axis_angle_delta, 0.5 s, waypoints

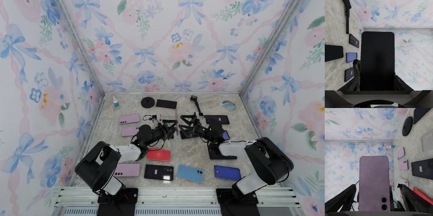R 332 -29 202, 51 86 -1, -1 0 -100, 91. L 303 10 211, 50 -87 0, -1 0 100, 68. Camera -117 75 885, 63 0 -78, 0 -100 0

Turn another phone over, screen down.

right position: 1.3 1.8 0.8; rotation: 0.46 -0.85 -0.26 1.8; gripper: 9.2
left gripper: 2.7
